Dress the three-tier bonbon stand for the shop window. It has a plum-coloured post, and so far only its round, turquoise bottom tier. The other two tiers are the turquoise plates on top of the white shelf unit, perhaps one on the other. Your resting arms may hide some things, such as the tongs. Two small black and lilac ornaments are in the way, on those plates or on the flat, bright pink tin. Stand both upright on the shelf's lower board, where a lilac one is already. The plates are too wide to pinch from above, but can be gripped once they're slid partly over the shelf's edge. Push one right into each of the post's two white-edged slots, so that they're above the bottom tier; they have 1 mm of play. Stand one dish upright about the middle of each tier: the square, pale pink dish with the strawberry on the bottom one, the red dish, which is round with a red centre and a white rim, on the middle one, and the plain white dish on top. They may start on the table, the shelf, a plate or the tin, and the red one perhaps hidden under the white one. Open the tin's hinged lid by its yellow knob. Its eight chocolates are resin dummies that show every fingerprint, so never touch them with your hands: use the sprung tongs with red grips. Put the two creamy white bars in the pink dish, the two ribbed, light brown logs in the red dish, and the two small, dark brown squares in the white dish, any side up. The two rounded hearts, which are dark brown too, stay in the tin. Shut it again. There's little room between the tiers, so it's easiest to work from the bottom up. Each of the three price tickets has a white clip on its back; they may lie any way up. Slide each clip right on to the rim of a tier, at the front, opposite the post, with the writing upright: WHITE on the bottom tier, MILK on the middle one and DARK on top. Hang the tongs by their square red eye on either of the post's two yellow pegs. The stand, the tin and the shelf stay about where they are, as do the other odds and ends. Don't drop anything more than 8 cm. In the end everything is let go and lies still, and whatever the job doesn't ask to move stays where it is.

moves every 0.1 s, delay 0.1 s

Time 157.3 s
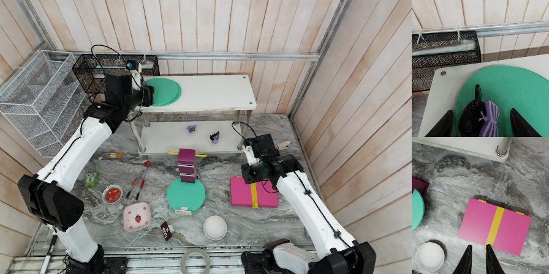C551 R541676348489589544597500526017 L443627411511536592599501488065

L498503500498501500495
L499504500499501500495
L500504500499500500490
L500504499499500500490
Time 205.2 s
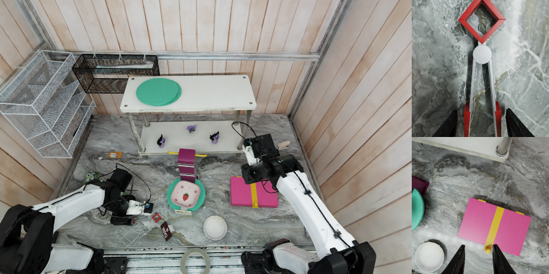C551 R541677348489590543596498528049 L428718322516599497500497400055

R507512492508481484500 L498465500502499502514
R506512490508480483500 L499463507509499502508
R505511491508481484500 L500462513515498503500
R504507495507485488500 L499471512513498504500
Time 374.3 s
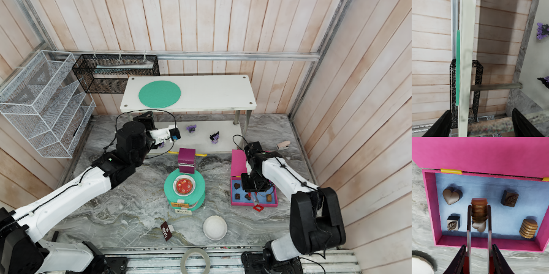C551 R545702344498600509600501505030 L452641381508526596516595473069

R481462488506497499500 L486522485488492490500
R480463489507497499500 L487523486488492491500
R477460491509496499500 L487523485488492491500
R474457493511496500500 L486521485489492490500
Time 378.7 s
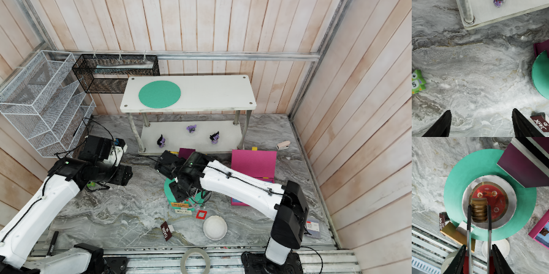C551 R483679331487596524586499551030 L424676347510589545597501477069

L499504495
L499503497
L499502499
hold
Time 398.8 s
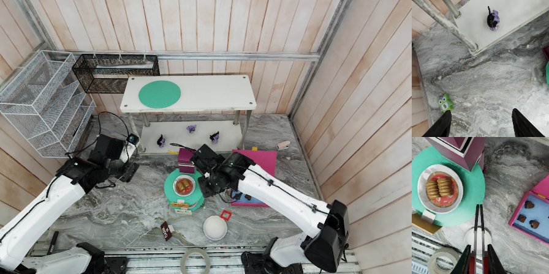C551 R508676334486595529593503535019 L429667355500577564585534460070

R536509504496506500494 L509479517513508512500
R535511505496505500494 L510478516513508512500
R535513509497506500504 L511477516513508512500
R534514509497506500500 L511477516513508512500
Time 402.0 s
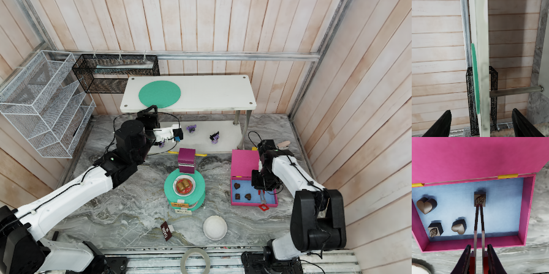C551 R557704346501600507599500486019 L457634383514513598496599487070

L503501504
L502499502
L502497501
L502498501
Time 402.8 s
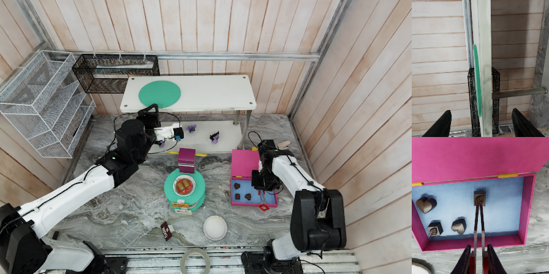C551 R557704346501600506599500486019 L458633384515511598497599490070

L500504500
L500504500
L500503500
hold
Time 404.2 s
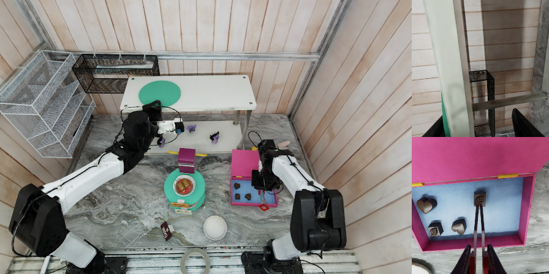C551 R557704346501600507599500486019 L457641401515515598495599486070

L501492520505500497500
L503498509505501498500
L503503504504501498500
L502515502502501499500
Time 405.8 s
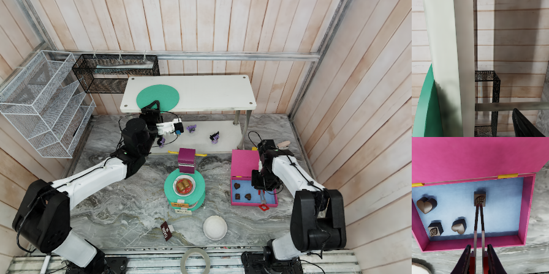C551 R557704346501600507599500486019 L456642397516503599500600497070

L502524478491500504500
L502524483491500504500
L502524489491500504500
L501515494490499505500
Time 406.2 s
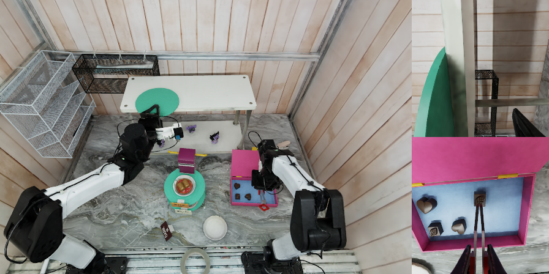C551 R557704346501600507599500486019 L456642393517503599500600497070

L500506495489499505500
L499495493491497505500
L499485491494496503500
L498483483500494501500
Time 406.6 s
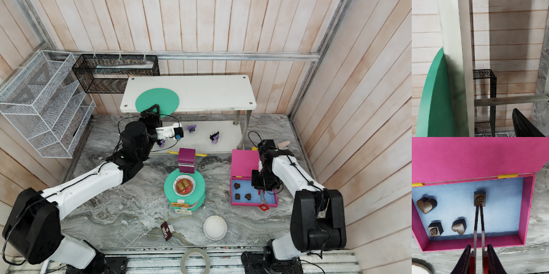C551 R557704346501600507599500486019 L456642393515509599497600492070

L498482476505493499500
L497482478506494498500
L496486480506494498494
L496486483505495498494
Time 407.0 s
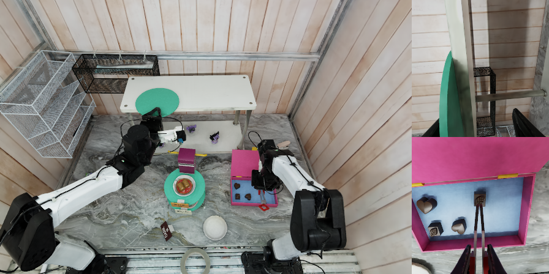C551 R557704346501600507599500486019 L458641387512507599496600493068

L497487483505496499488
L498478486504497498488
L498472490503498498488
L498476493502499499488
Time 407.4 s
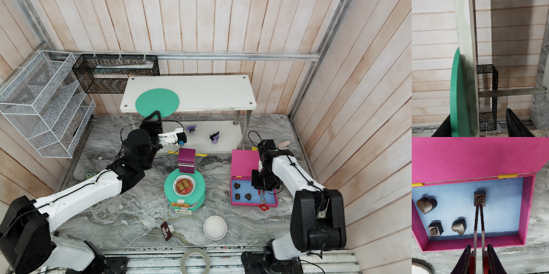C551 R557704346501600507599500486019 L458639384510505599496600495052

L498477494502499499488
L498480494503499498493
L498482494502499498500
L498483494
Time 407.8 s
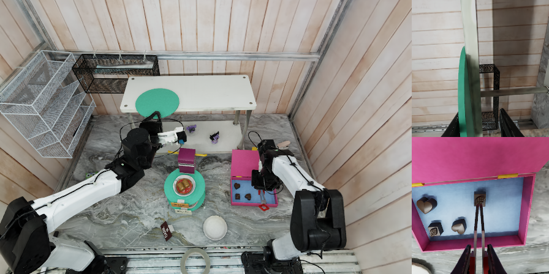C551 R557704346501600507599500486019 L458638384510505599496600496041

L498483494
L498483495503499498500
L498487497
L499494499
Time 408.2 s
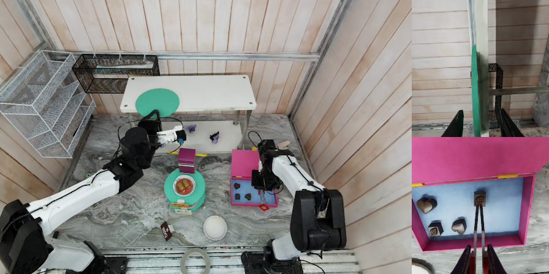C551 R557704346501600507599500486019 L457634383509503600497600498041

hold
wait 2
L500500504
L500500507
L499499509
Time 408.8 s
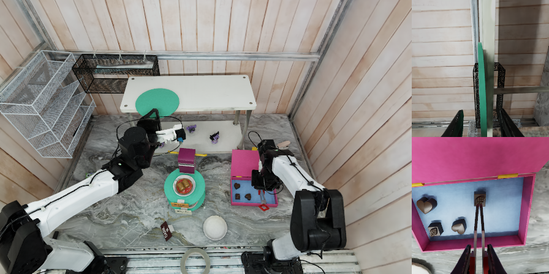C551 R557704346501600507599500486019 L457633383509502600498600498041

L500502511
L500505513
L501509512497501502500
L502510509497502502500
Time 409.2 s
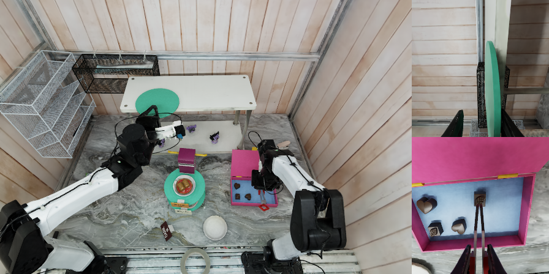C551 R557704346501600507599500486019 L457630385508500600499600500041

L502510507497502502500
L502511506498502502500
L502511506498501502460
L502511506498501502460
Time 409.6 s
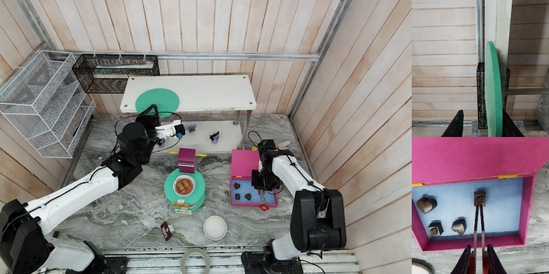C551 R557704346501600507599500486019 L457631385508501600499600499019

L502509505498501501481
L501504503499501500495
L500501501500501500494
L500501500500500500494
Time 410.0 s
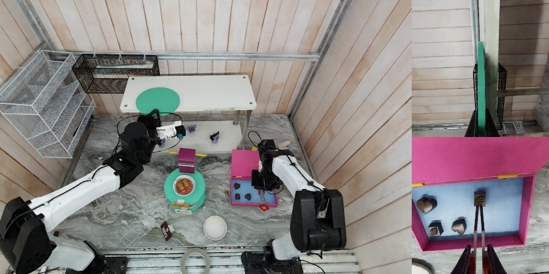C551 R557704346501600507599500486019 L457633386509503600497600497006

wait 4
L500495499
L499490499499499501494
L498489487499498501494
L497489476499497500494
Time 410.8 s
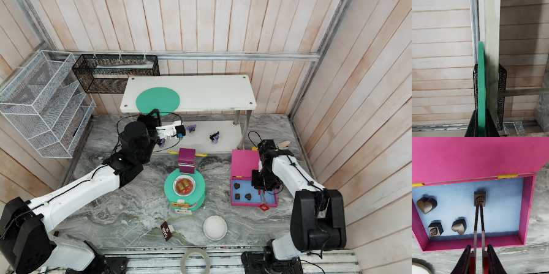C551 R557704346501600507599500486019 L457632386509504599496600496006

L496488464
L495487457501498499494
L493484457504497499494
L491482461505497498494
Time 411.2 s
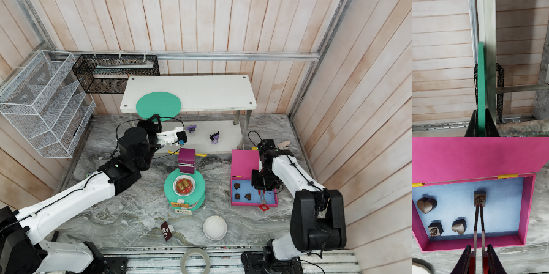C551 R557704346501600507599500486019 L459631376510505599495600496006

L490482460506495499494
L488482457506494499494
L487486453505493499494
L486488452505492498494
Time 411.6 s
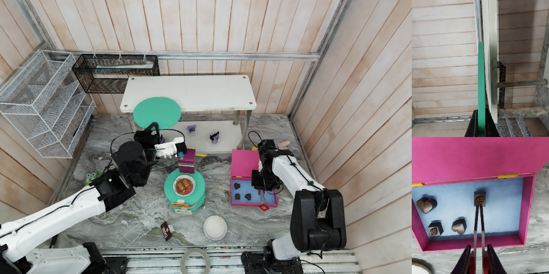C551 R557704346501600507599500486019 L460628363510501599494600499006

L485491461504492497494
L487497463502493496494
L488501462502494495494
L491503460502496494494
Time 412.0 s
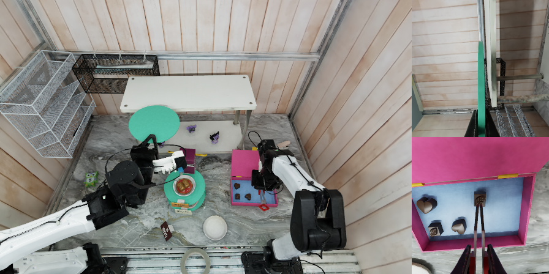C551 R557704346501600507599500486019 L460628350509500600494600501006

L492506459502497493494
L492508461501498492494
L493510464501498492494
L494513466500499491494
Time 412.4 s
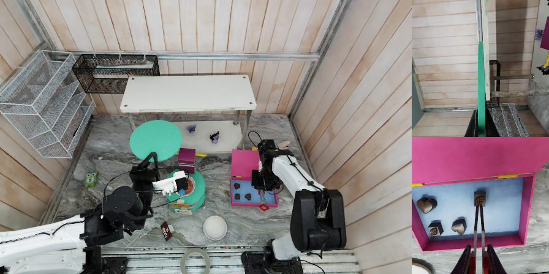C551 R557704346501600507599500486019 L463633336513499599496600501006

L496516467500500490494
L497517468500500490494
L500519471499502490494
L502520473499504490494
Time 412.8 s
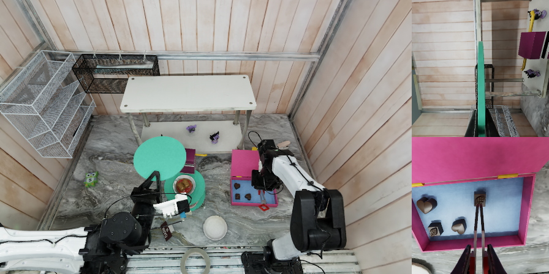C551 R557704346501600507599500486019 L465640325518499598500600502006

L505523474499505490494
L511529478499507491494
L515531482499509492494
L514526487499509492494
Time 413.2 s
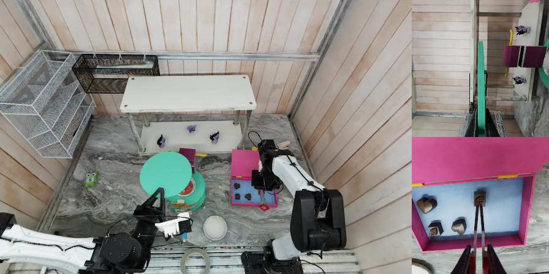C551 R557704346501600507599500486019 L470650318526498597502600501006

L514527493499510493494
L516530497500511494494
L515528499500510496494
L512526502500508498494
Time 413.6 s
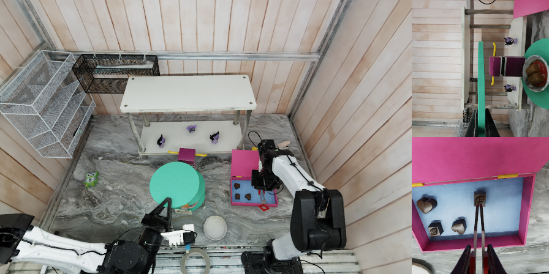C551 R557704346501600507599500486019 L474662316535499594500600501006

L508518505500506497494
L505516507500504496494
L504515506500504497494
L502507504499503496494
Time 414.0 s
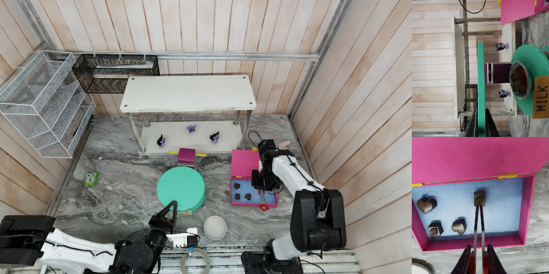C551 R557704346501600507599500486019 L477670318538500593496600501006

L500503503499502496494
L499502504499501496494
L498505505
L498507505500500499494
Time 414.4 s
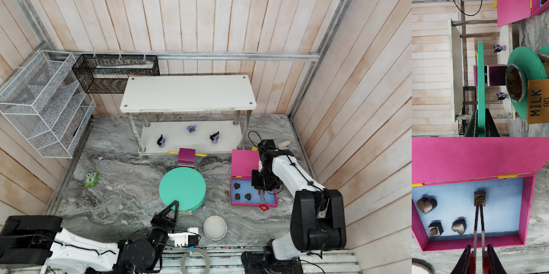C551 R557704346501600507599500486019 L477672319539501592497600501006

L498507505
L498506505500501499494
L498504504
L497502502
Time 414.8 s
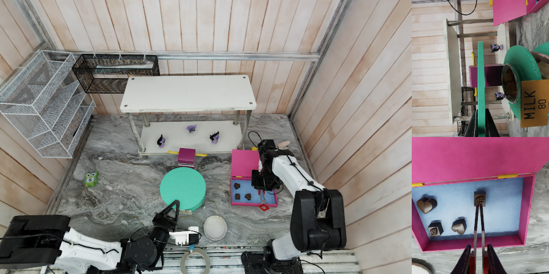C551 R557704346501600507599500486019 L477675321539502592494600500006

L498499501
L497498501
L497498501
L497498500
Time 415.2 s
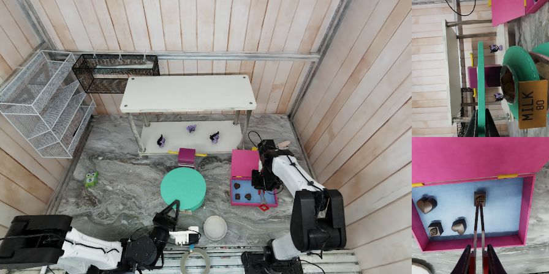C551 R557704346501600507599500486019 L477675321540502592494600500006

L497498500
L498498500
L499498500
L499498500
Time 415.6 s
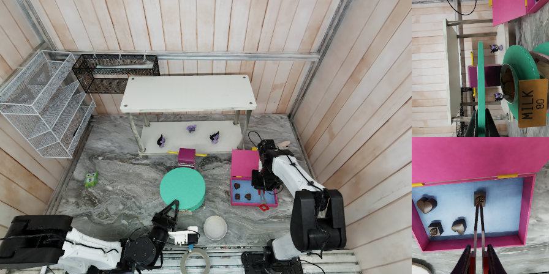C551 R557704346501600507599500486019 L477675321540501592496600501006

hold
hold
hold
L500498502499500499494
L500499503499500498494
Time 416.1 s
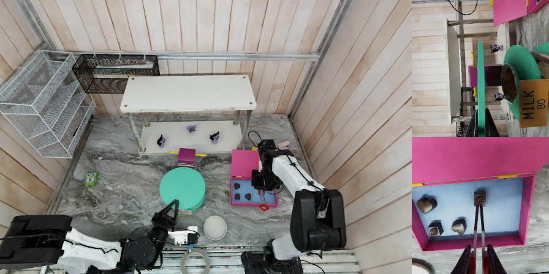C551 R557704346501600507599500486019 L477674321540501592497600500006

L500500505
L501502505499500499494
L502502503
L502502501
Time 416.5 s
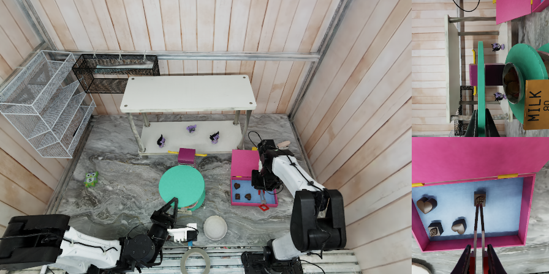C551 R557704346500600507599500486019 L476674323539500592500600500006

L503502500
L502502500
L502502500
L502502500
L502502500
L502502500
L502502500
L501502500
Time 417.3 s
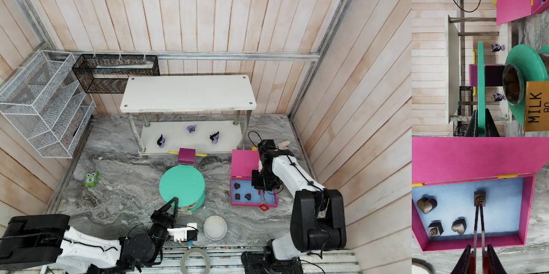C551 R557704346500600507599500486019 L476674323539501592500600499006

L501502500
hold
hold
hold
hold
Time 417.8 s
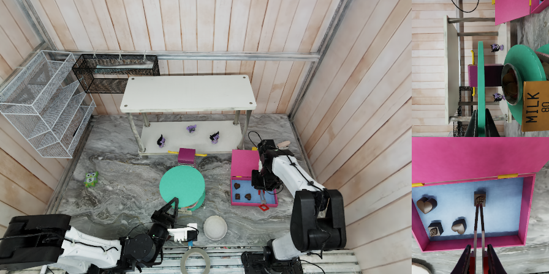C551 R557704346500600507599500486019 L476675323539501592499600499006

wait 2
L502499502
L504499503500502500494
L503499505
L503498504
L503498504
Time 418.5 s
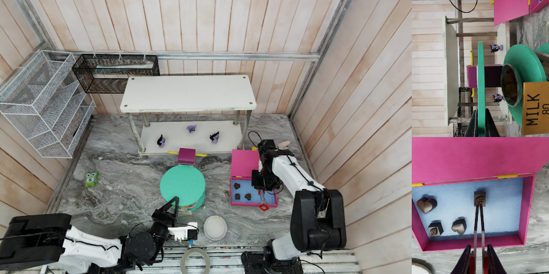C551 R557704346500600507599500486019 L477675324540502592498600499006

L503497505501503499494
L500500500500500500494
L500500500
hold
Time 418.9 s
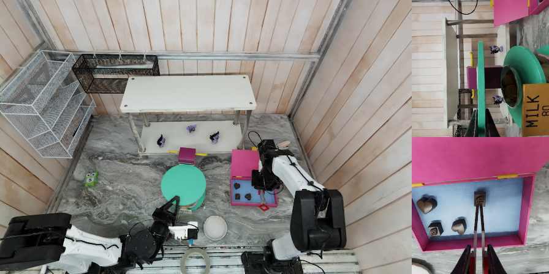C551 R557704346500600507599500486019 L477675324541502591498600499006

hold
L499498498
L499496497500499498494
L498496498
L498496499
L498496499
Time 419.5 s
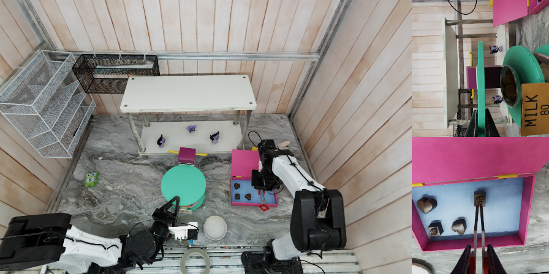C551 R557704346500600507599500486019 L477675324541502591498600499006

L498495499
L498495499
L498496499
L499496500
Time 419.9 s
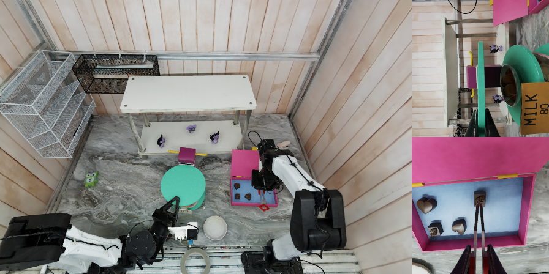C551 R557704346500600507599500486019 L477675324540502591498600499006

L499496500
L499496500
L500496500
L500496500
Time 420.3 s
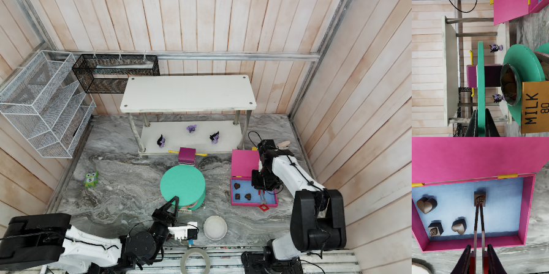C551 R557704346500600507599500486019 L477675324540501592499600499006

L500498500
hold
hold
hold
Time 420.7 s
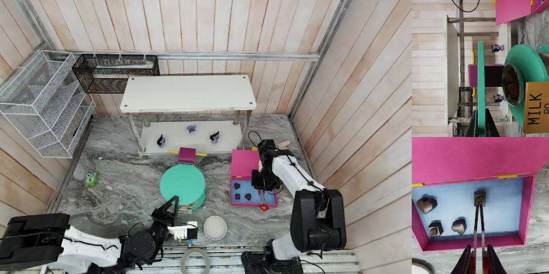C551 R557704346500600507599500486019 L476674324540501592500600499006

hold
L500501500
L500502501500500501494
L500503501
L500503501
L500503501
L500503501
L500503501
L500503501
L500503500
L500503500
L500503500
L500503500
L501503501
L501503502
L501502502
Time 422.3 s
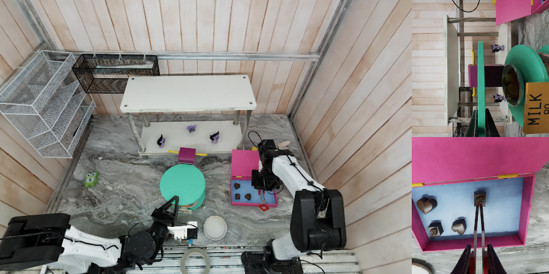C551 R557704346500600507599500486019 L477675324540501592499600499006

L500500503
L500500503
L501500502
hold
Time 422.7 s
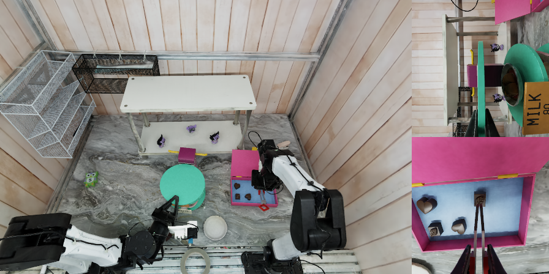C551 R557704346500600507599500486019 L476675325539501592499600499006

hold
hold
hold
hold
hold
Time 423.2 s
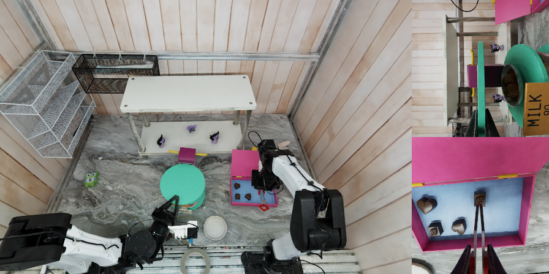C551 R557704346500600507599500486019 L477675325540501592499600499006

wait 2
L502500502500502501494
L504500503500504501494
L504500504500504501494
L503501504500504501494
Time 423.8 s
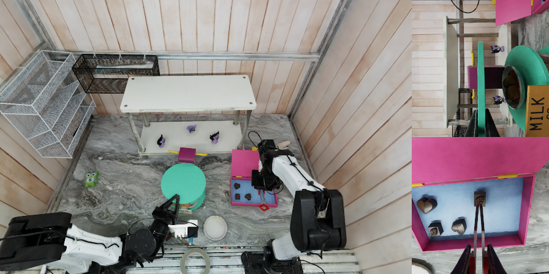C551 R557704346500600507599500486019 L477675326541501591500600499006

L503501504500504501494
L503501505500504501494
L503501506499504501494
L503501507499504501494
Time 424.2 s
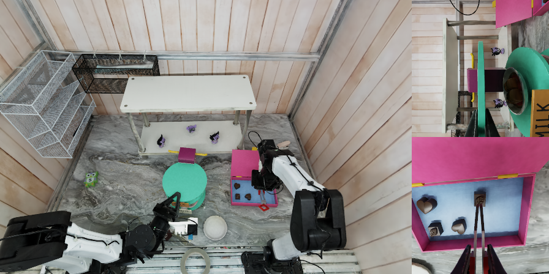C551 R557704346500600507599500486019 L478675328544501590500600499006

L502501504499504501494
L502501504499504501494
L501501504499504501494
L501502503499503501494
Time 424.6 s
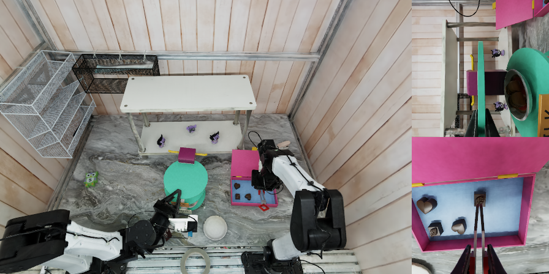C551 R557704346500600507599500486019 L478675331546501589500600499006

L499502503
L497502504500500501494
L496502505
L495502506
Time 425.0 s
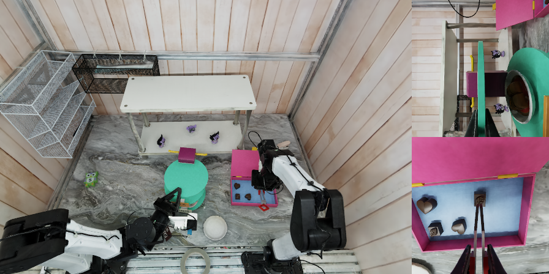C551 R557704346500600507599500486019 L478674332547501588500600499006

L495502505
L495502504
L495502502
L500500500500500500494
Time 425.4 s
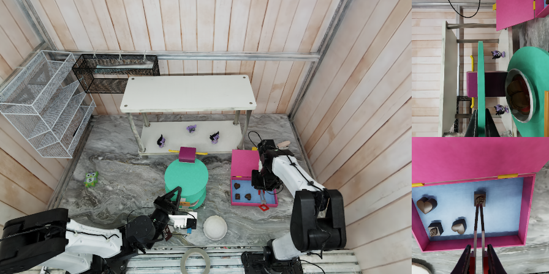C551 R557704346500600507599500486019 L478674333548501588500600499006

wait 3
L498500500500499500494
L497500499500497500494
L497500499500497500494
L496500498500496500494
L495500500500496500494
L495500501500497500494
L497500501
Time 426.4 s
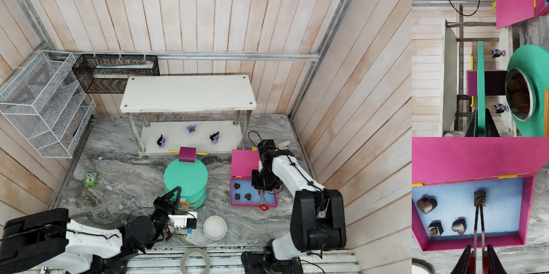C551 R557704346500600507599500486019 L478674333547501588500600499006

L497500501
L498500500
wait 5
L498500500
hold
hold
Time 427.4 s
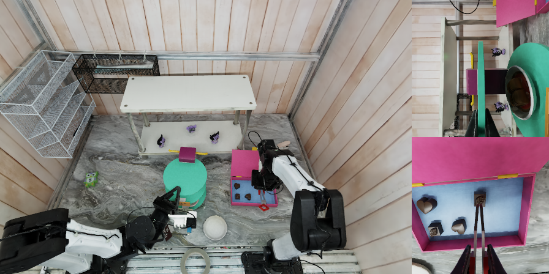C551 R557704346500600507599500486019 L478674333546501589500600499006

hold
L499500500500499500534
L499500500500499500534
L500500500500500500525
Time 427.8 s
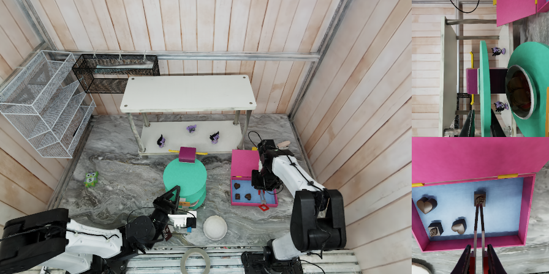C551 R557704346500600507599500486019 L477674333544501590500600499038

hold
L502502499
L502502499
L502502499
L499502491500498501500
L497502484499494501500
